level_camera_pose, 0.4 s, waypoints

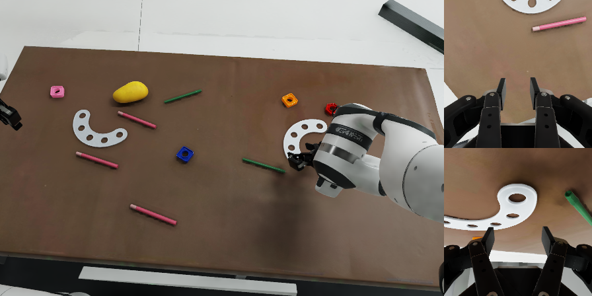R 251 880 480, -33 72 60, -88 -1 -48, 66. L -536 691 455, 0 100 0, 87 0 -49, 34. Camera 929, 1 87 48, 100 -1 0
R563720370467572560412499452066 L366673364500600500587500451034

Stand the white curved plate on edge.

R563724370466571562412499452067 L366673364500600500587500451033
